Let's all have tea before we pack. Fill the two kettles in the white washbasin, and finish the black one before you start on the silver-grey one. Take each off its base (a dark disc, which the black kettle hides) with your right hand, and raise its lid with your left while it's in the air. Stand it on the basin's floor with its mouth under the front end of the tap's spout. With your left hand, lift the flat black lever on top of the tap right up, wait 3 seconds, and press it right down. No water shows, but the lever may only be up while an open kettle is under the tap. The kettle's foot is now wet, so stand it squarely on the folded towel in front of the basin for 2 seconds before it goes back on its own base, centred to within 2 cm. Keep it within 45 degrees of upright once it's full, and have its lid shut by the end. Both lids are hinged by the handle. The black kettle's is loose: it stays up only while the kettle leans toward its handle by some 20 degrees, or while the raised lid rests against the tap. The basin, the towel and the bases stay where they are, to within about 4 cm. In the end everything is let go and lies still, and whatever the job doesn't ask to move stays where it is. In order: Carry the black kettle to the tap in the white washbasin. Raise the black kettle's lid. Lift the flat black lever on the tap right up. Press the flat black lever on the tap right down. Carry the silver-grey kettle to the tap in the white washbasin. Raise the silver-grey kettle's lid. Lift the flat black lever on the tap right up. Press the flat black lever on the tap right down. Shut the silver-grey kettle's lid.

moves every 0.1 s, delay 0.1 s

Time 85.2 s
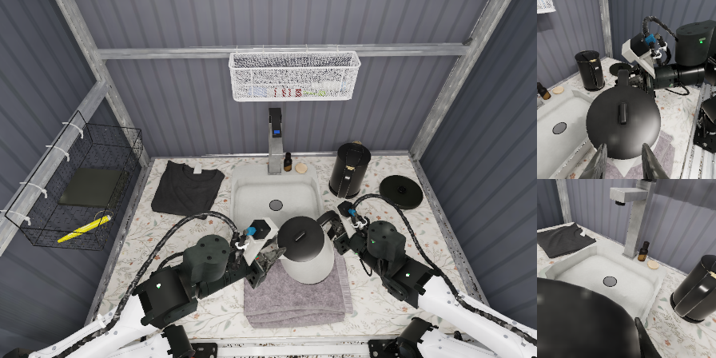C550 R541666358452527584583482553015 L505644325577529556559501419032

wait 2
L509505507
L517509514
L526513521
L531514524500499500500
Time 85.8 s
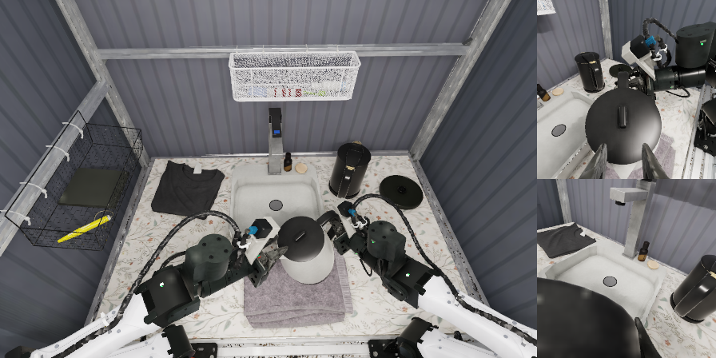C550 R541666358452527584583482553015 L508645326578529556559501419032

L528511522
L523505519
L519496516503500496500
L518497515502500496500
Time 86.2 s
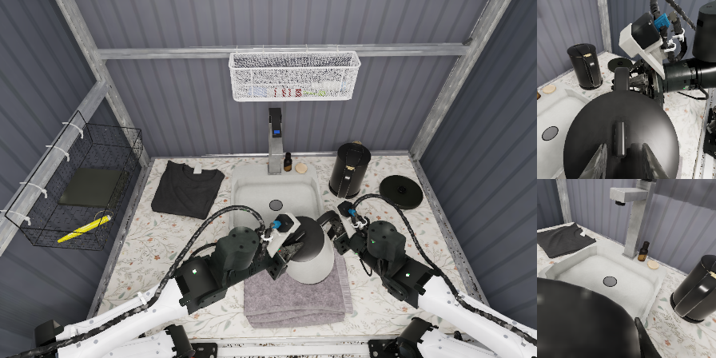C550 R541666358452527584583482553015 L517652332576533556559501419032

L512497512502500497500
L507497508
L503498505
L501499505
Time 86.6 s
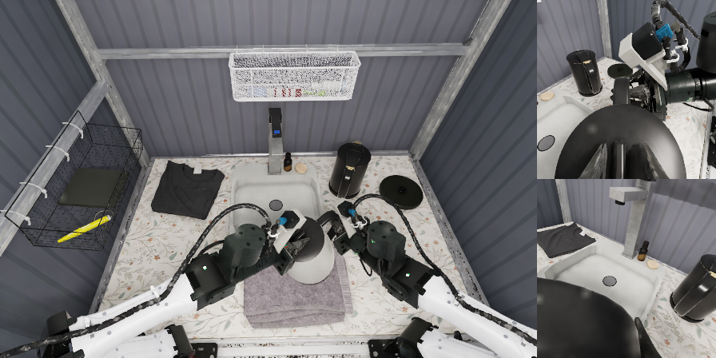C550 R541666358453527584583482553015 L520652335577529556559501419032

L501499504500500500468
L501499504500500500468
L502499503500500501488
L503499501500501501491
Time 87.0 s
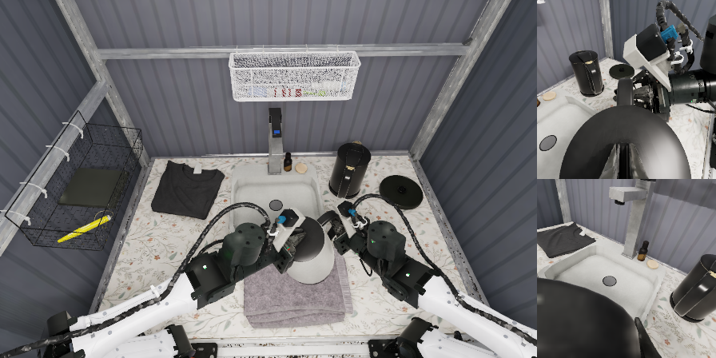C550 R542666358453527584583482553015 L520651336577529557560500420010

L503499500500501501491
L502499500500501501491
R499498500502500498490 L501498499498501503491
R499496500504500496490 L500497498497501505491
